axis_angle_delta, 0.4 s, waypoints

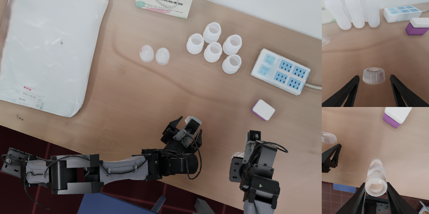R 233 -288 120, 18 4 -98, 21 -98 0, 44. L 293 -105 25, 79 -21 -58, -28 -96 -2, 69. Camera 208 -39 1412, 8 3 -100, 33 -94 0

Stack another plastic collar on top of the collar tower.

right position: 0.7 0.0 -0.2; rotation: 0.13 -0.99 -0.01 1.3; gripper: 3.3
left position: 0.6 -0.3 -0.1; rotation: -0.05 0.15 -0.99 1.5; gripper: 7.0
